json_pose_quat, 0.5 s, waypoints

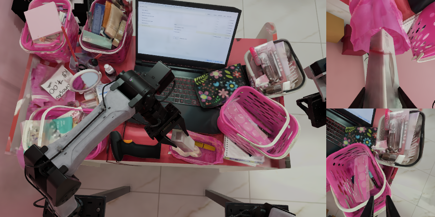R 327 -362 269, 44 21 -87, 41 -91 -1, 19. L 225 -37 209, -46 -61 -65, 70 -70 16, 44. Camera 125 -13 860, 28 4 -96, 4 -100 -3
{"right": {"position": [0.327, -0.362, 0.269], "rotation": [0.059, -0.947, -0.201, -0.244], "gripper": 0.019}, "left": {"position": [0.225, -0.037, 0.209], "rotation": [0.225, 0.850, 0.318, -0.355], "gripper": 0.044}}

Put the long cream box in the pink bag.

{"right": {"rotation": [0.060, -0.946, -0.202, -0.244]}, "left": {"position": [0.223, -0.037, 0.193], "rotation": [0.225, 0.852, 0.322, -0.347], "gripper": 0.038}}
